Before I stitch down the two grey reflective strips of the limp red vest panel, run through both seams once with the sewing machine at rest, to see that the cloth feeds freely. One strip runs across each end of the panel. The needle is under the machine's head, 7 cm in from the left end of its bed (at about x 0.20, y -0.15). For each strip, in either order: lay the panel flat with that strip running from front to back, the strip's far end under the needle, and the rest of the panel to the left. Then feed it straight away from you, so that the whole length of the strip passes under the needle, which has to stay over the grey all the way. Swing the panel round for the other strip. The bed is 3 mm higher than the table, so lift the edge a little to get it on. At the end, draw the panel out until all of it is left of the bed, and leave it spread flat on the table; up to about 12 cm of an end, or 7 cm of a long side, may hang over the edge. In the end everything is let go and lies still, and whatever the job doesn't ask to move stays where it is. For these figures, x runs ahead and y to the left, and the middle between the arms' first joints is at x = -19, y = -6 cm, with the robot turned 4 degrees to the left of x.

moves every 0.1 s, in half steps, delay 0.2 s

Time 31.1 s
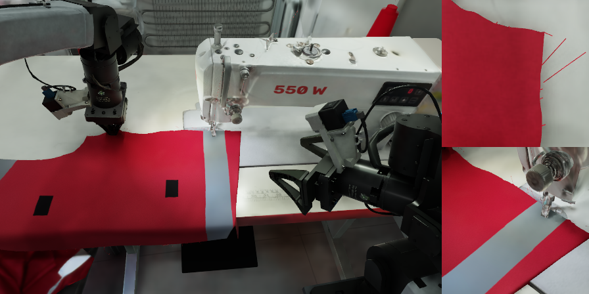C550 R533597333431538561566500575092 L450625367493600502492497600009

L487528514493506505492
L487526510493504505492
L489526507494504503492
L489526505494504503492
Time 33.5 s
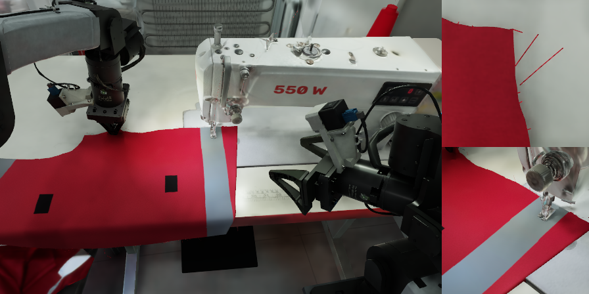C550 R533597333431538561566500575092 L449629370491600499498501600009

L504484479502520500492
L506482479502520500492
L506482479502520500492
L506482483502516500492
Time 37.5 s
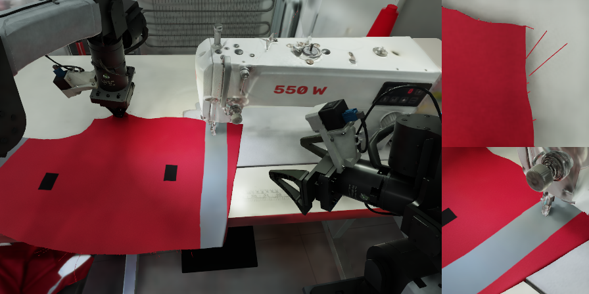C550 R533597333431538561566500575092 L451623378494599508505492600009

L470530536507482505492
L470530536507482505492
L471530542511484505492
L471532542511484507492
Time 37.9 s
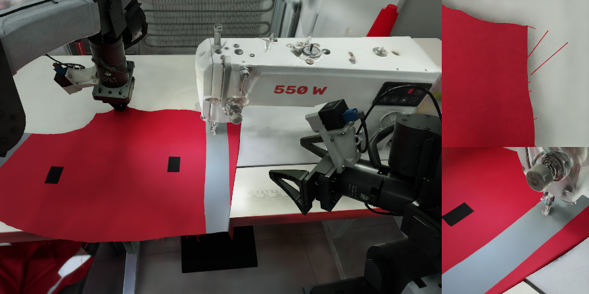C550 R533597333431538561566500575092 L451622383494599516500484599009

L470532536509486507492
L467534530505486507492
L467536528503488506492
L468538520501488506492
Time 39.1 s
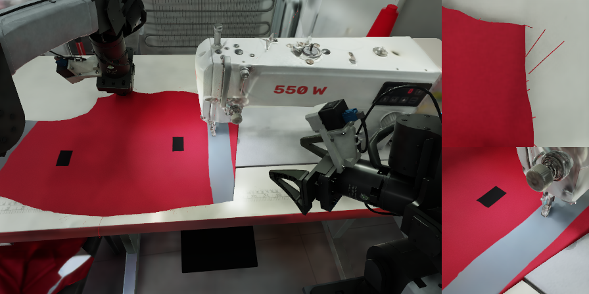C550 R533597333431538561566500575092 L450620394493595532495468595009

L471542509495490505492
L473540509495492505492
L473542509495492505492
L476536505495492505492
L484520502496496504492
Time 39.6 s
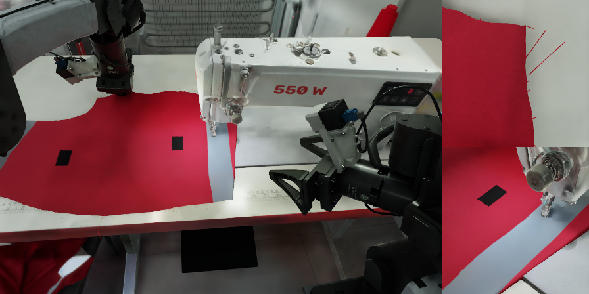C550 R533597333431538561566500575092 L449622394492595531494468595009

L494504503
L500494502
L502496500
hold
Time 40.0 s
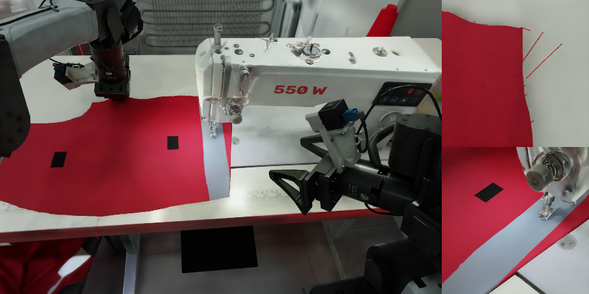C550 R533597333431538561566500575092 L447625395489595530492470595009

hold
L502500500500500500532
L502500500500500500532
L502500500500500500520
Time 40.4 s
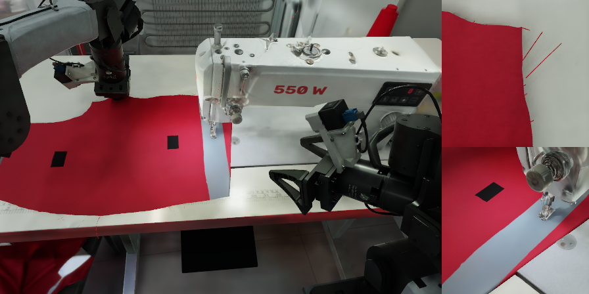C550 R533597333431538561566500575092 L446625395489595530492469595014

hold
hold
hold
L501496494500502500500
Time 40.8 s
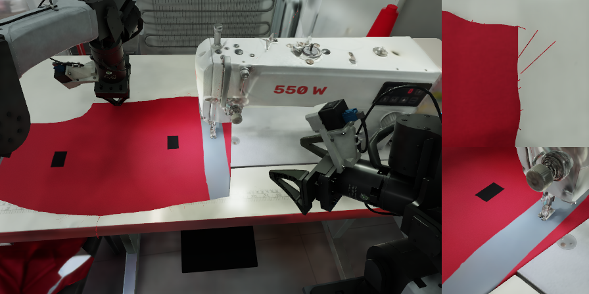C550 R533597333431538561566500575092 L446625395489595530492469595039

L499492490500504498500
L495482476498512498500
L494466468498518498500
L489440461502534496500
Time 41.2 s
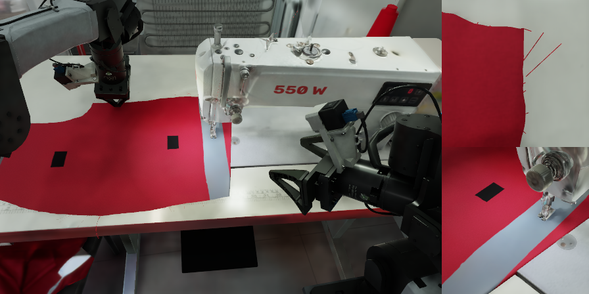C550 R533597333431538561566500575092 L446627394488595528492471595039

L487424455503548492500
L480430446499568492500
L479442442497584490500
L480458436495600493500
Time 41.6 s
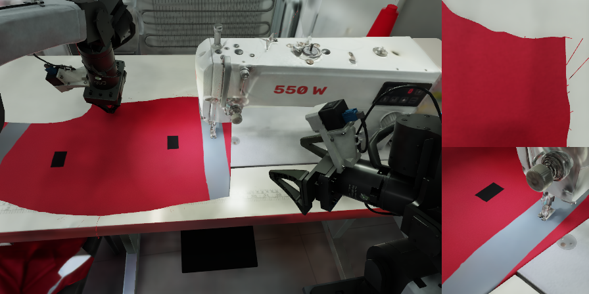C550 R533597333431538561566500575092 L444624387493596527506474596039

L484466431493610493500
L486468431493618493500
L488466429493620493500
L486466429495622495500
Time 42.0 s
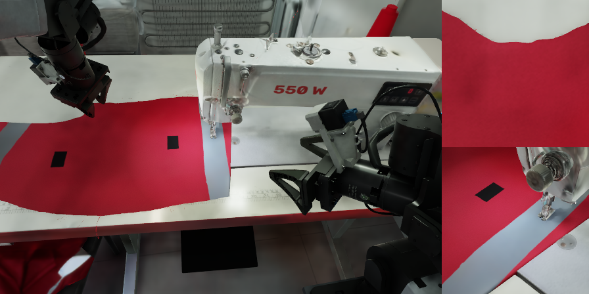C550 R533597333431538561566500575092 L439620378507598520546479587039

L486466429497622494500
L486466431499622494500
L484468431501622494500
L482474434504622496500
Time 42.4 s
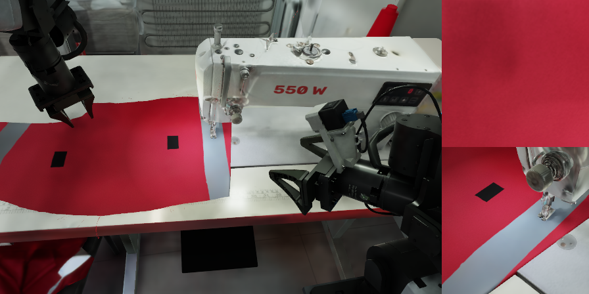C550 R533597333431538561566500575092 L434618367515599503585486551039

L480478434504620498500
L478484436504618500500
L474488437504618502500
L472492437504618504500
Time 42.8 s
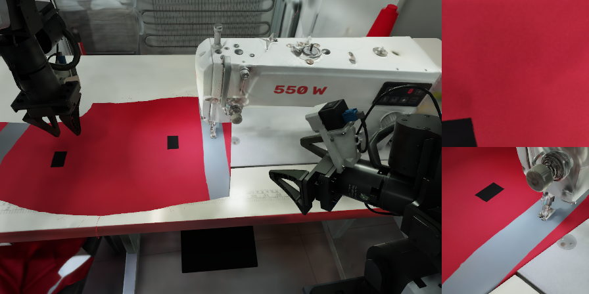C550 R533597333431538561566500575092 L431617356514599490599486497039

L470494435505618505500
L472496437507616505500
L473498439507616505500
L475498441509618505500
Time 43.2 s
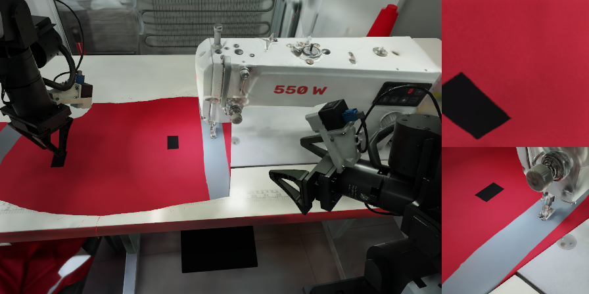C550 R533597333431538561566500575092 L426619346504598482583487446039

L479500440509618507500
L481502440509618505500
L481502440509618505500
L484502446507606505500
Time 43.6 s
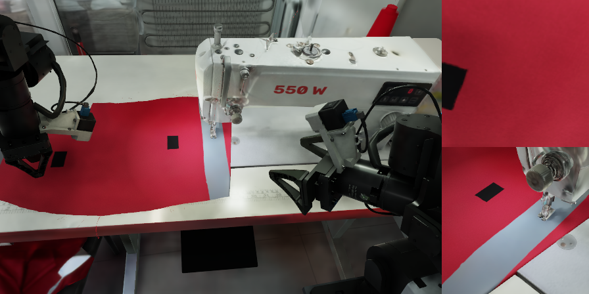C550 R533597333431538561566500575092 L421621337492599487544491410039

L488502449504596504500
L494500462504574502500
L498500468502558500500
L502498480502538500500
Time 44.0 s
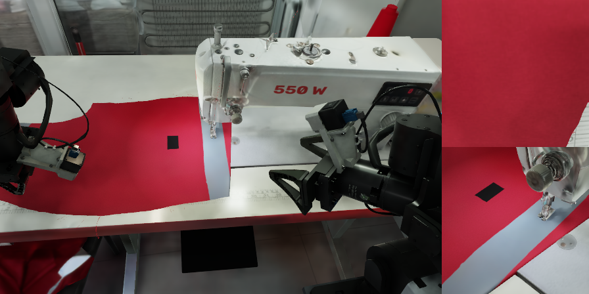C550 R533597333431538561566500575092 L417622330485599496497495400039

L504498485502524498500
L507498489502514498500
L509498489504510496500
L509498489504508496500
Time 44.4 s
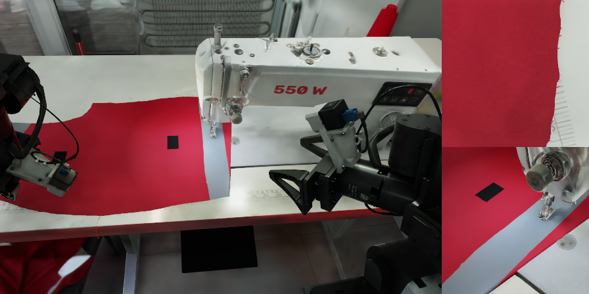C550 R533597333431538561566500575092 L416622328484599498480495402039

L509498489504508496500
L507496491502506496500
L507500495
L508502497
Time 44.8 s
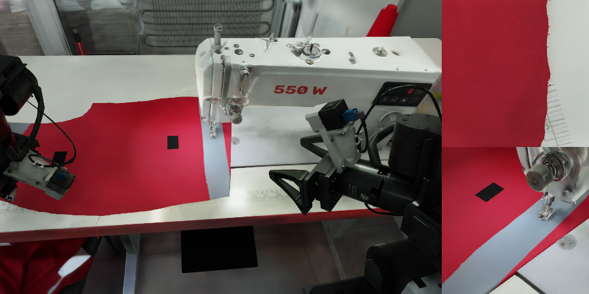C550 R533597333431538561566500575092 L416622328484599500478496403039

L506502497
L504500500
hold
hold
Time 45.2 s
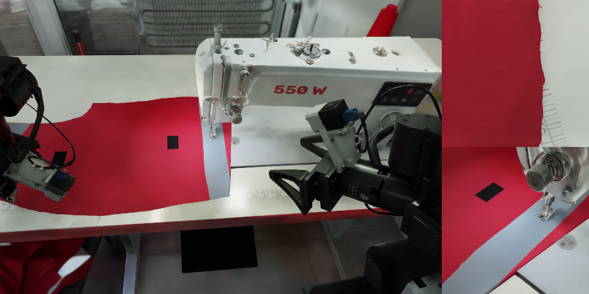C550 R533597333431538561566500575092 L417622327485599500476496403039

hold
hold
L500506500
L500512500
L500512498
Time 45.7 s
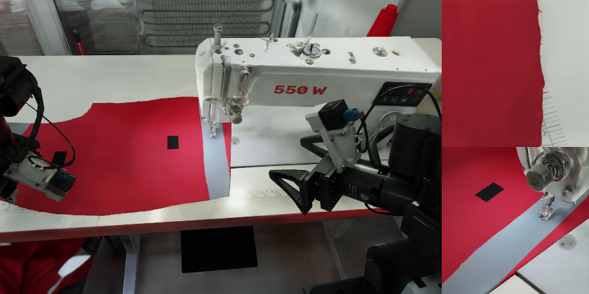C550 R533597333431538561566500575092 L417622327486599500476497403039

L498514496
L498518496
L497518494
L497520494
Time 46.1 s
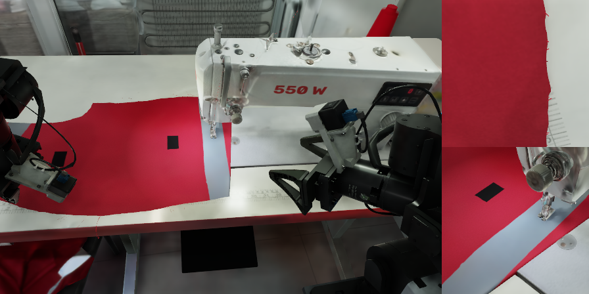C550 R533597333431538561566500575092 L417624327486599501476498403039

L497522494
L497522494
L497524494
L497526494
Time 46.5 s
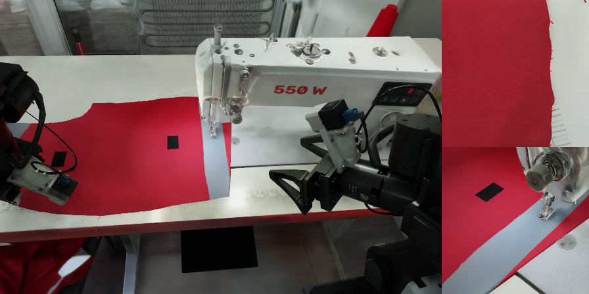C550 R533597333431538561566500575092 L417625327486599503476499403039

L497528492494500503500
L497532490492500503500
L497534490490500503500
L497532492490500503500
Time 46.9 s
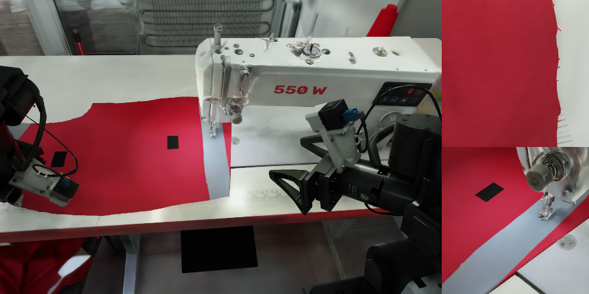C550 R533597333431538561566500575092 L417627328486599504476501403039

L497532492492500501500
L497532492492500501500
L497532490492500503500
L497528490492500503500
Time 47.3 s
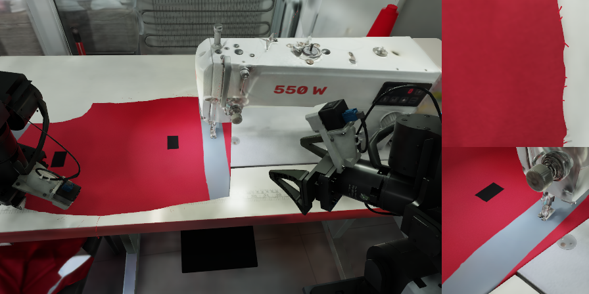C550 R533597333431538561566500575092 L417630328486599504476500403039

L500500500500500500500
hold
hold
hold
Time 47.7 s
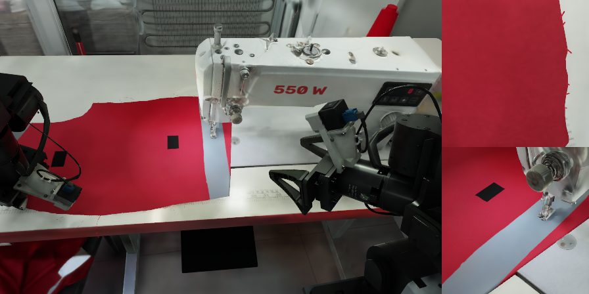C550 R533597333431538561566500575092 L417630328486599504476501403039

hold
L499504494496500500461
L497508490492500503461
L497510488490500503486
L497512490492500503492
L497512492492500503492
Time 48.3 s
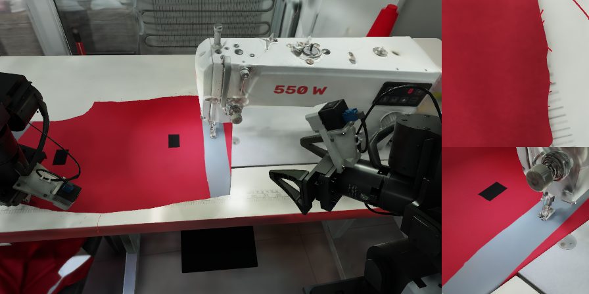C550 R533597333431538561566500575092 L417630328486599504476501403009

L497512492492500503492
L497512492492500503492
L497512494492500503492
L497512494492500503492
L497510494494500503492
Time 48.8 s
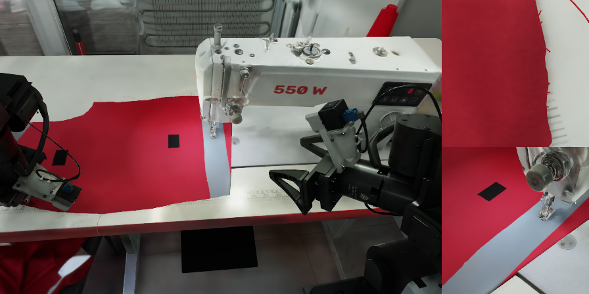C550 R533597333431538561566500575092 L417630328486599504476500403009

L498508496
L497506494
L498506496
L498504498
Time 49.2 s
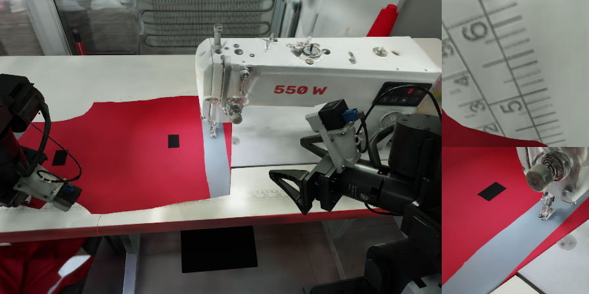C550 R533597333431538561566500575092 L417630327486599503476499403009

L498502500
L497498510
L496492521
L494490537
L492488553
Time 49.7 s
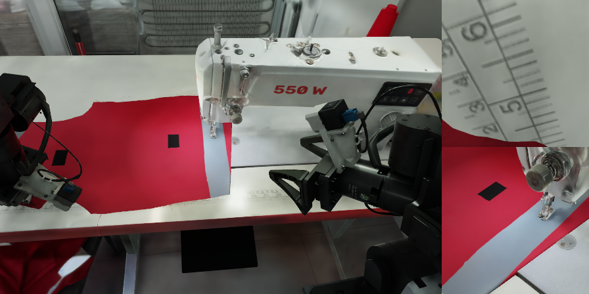C550 R533597333431538561566500575092 L417630327485599500476497403009

L492490565506500499492
L490492566
L484492566
L482492569
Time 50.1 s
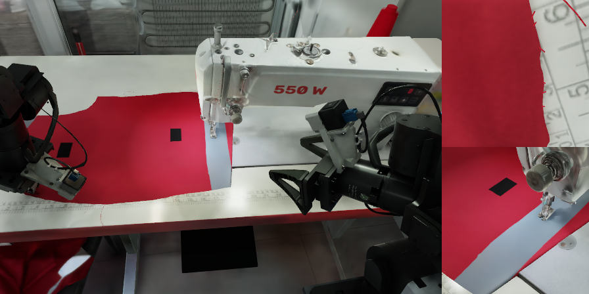C550 R533597333431538561566500575092 L417630334485599499474495404009

L482492569506496499492
L484492570506496499492
L484492570
L482490573
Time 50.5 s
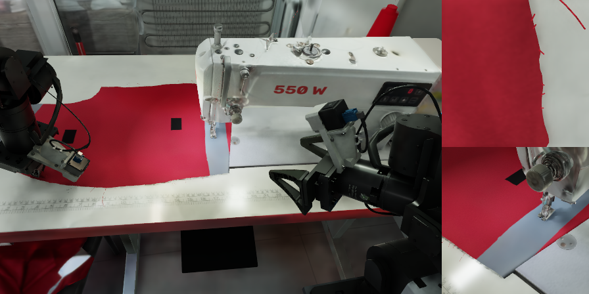C550 R533597333431538561566500575092 L417630343485599499474495404009

L480490573
L480490573
L480492573
L482492573
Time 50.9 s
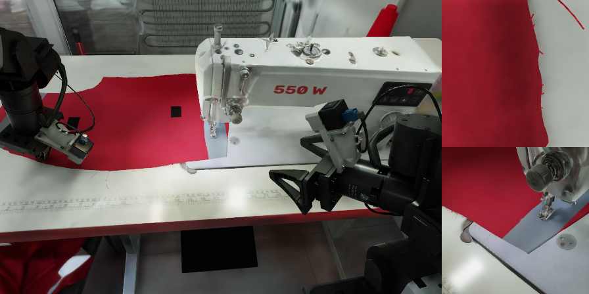C550 R533597333431538561566500575092 L416630352485599499474495403008

L482492554
L484492548
L481492546
L482492550
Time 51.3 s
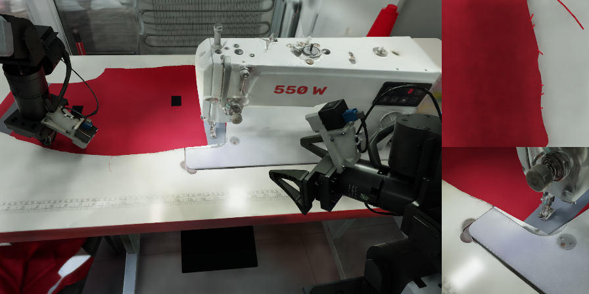C550 R533597333431538561566500575092 L415630362485599499474495403009

L482492538
L484492532
L483492530
L482492532
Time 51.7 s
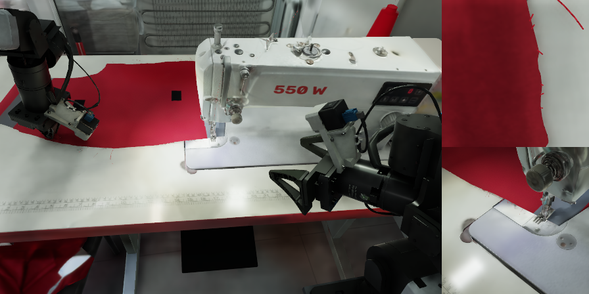C550 R533597333431538561566500575092 L415630367485599499474495404009

L482492532
L481492528
L483492526
L483492526
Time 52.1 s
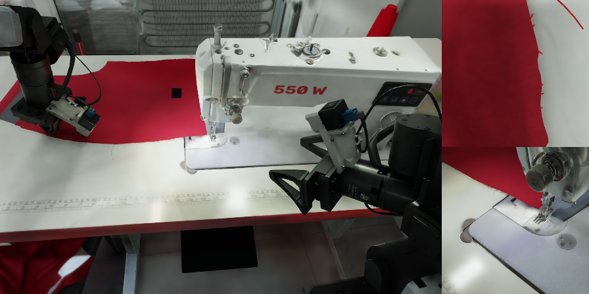C550 R533597333431538561566500575092 L415630370485599499474495404009

L483492524
L482492518
L484492514
L483492512
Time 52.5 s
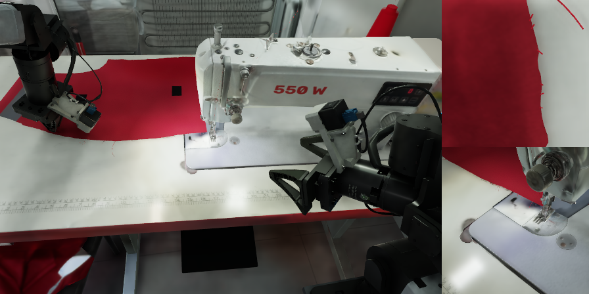C550 R533597333431538561566500575092 L415630372485599499474495404009

L484492514
L484492514
L485492512
L493496507
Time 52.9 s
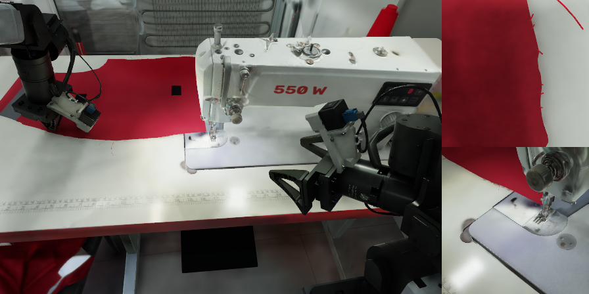C550 R533597333431538561566500575092 L414630373485599500475496403009

L498498502
hold
hold
L501498492500496500492
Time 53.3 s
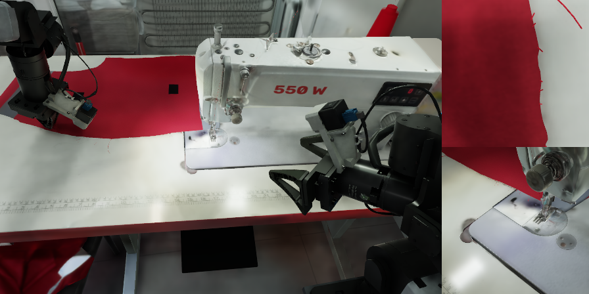C550 R533597333431538561566500575092 L412629374485599501476497403009

L502498482500492500492
L503498457500482500492
L506496435500472500492
L510490414500460500492
L515490406500452500492
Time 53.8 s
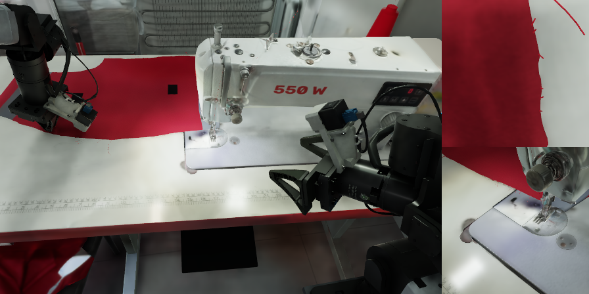C550 R533597333431538561566500575092 L412630371485599500479497402009

L512490430500462500492
L518488431502460500492
L526488427504456500492
L532486414502450500492
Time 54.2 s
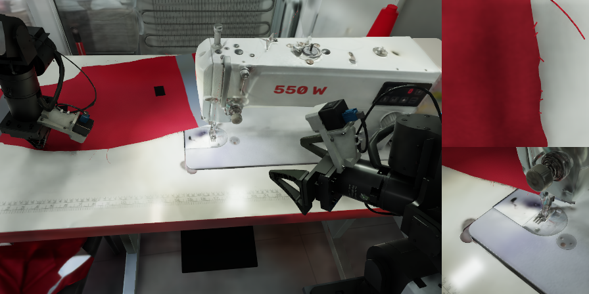C550 R533597333431538561566500575092 L412630359485599496499495400009

L535486417504446502492
L536486427504444502492
L536486431506442501492
L544486445506442501492
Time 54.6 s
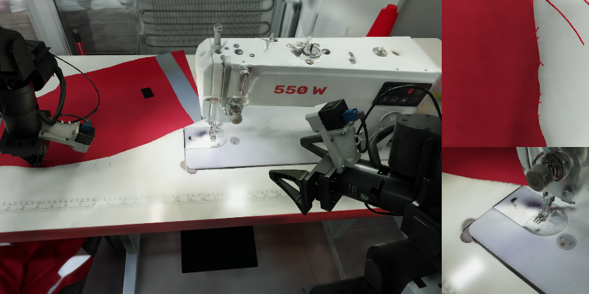C550 R533597333431538561566500575092 L415630347485599491521494402009

L549484452506440501492
L561484469506440499492
L567486474506440499492
L575486489506440499492
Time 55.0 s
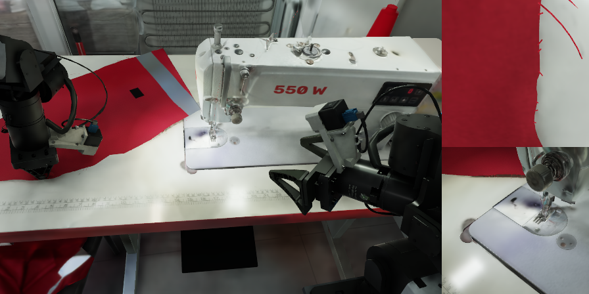C550 R533597333431538561566500575092 L421629340487598488546496411009

L581486501506438499492
L582488517506438499492
L581496521504438500492
L577498523502438500492
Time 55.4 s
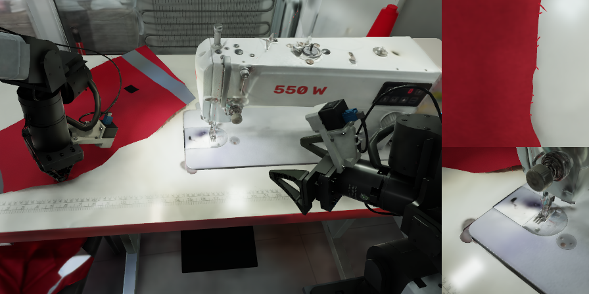C550 R533597333431538561566500575092 L432628339489599487568497426009

L574498528502438500492
L572496534502438502492
L571496536500438502492
L569496538500438502492
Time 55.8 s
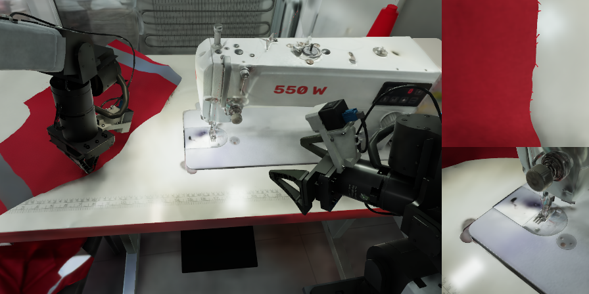C550 R533597333431538561566500575092 L443628344493599485585498448009

L567498540502440500492
L563496543502440500492
L561496543502440500492
L558496546500442500492
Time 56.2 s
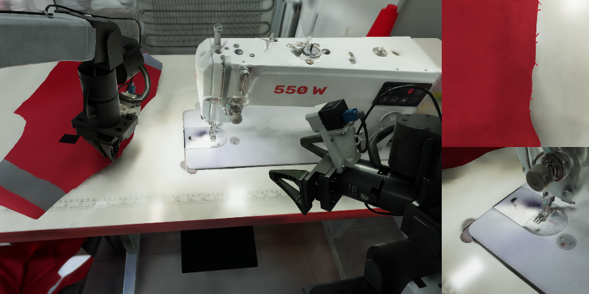C550 R533597333431538561566500575092 L452627352497599484597499474009

L554496546500442500492
L548494547501444492492
L544492545504446485492
L537488542504448479492
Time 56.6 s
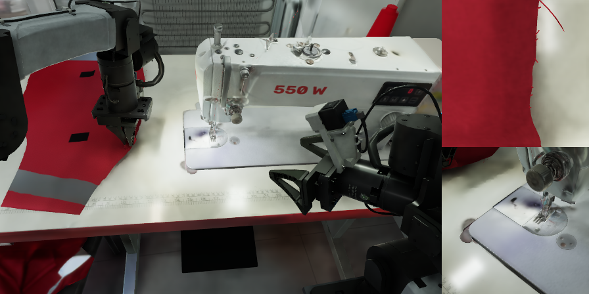C550 R533597333431538561566500575092 L460627361502599484600498501009

L531486541503448475492
L519488542503446477492
L509488541504444479492
L502488532501444488492
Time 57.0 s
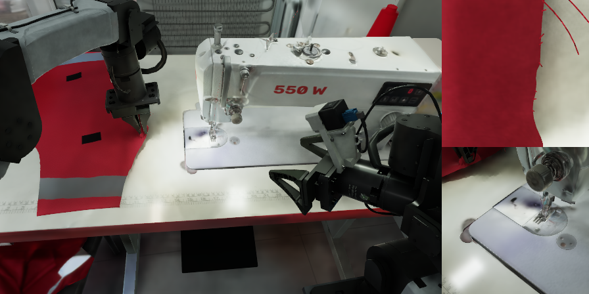C550 R533597333431538561566500575092 L466625367514598489597489521009

L494486519495442495492
L485484508492442501492
L478480505493440505492
L468476502491440509492
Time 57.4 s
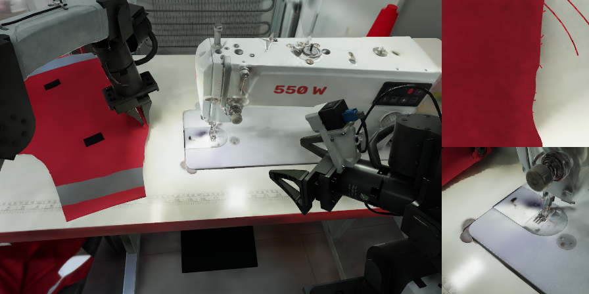C550 R533597333431538561566500575092 L466624373523597496586482548009

L460472499491440511492
L449468498491440513492
L443462499493440513492
L439458495493440513492
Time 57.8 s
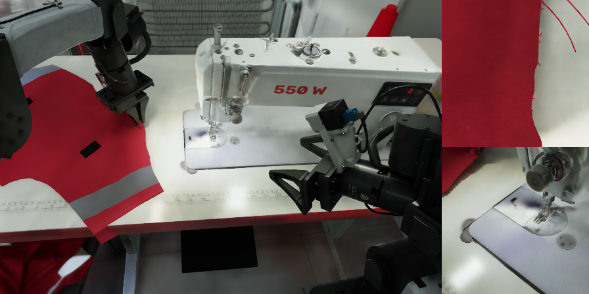C550 R533597333431538561566500575092 L462625374521598495570488570009

L439454491493440513492
L446450484495440511492
L453450479497442510492
L479454474499444508492
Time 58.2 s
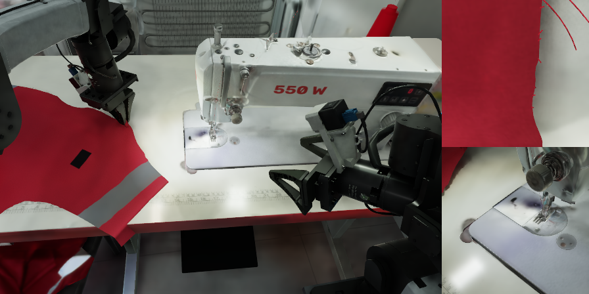C550 R533597333431538561566500575092 L454624373517598493549498587009

L503458473501444508492
L533464470503448506492
L554468465503450506492
L578470463504458504492
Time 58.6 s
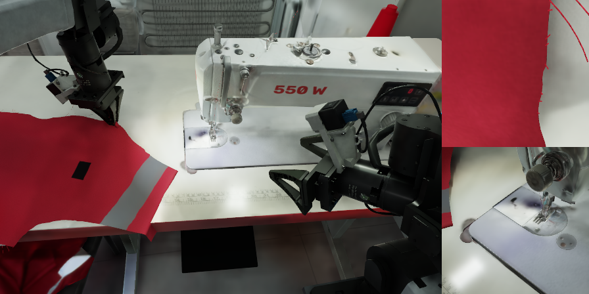C550 R533597333431538561566500575092 L450621370516599493524503597009

L586470464504464504492
L579472471504470504492
L570476480504476504492
L559482489506482503492
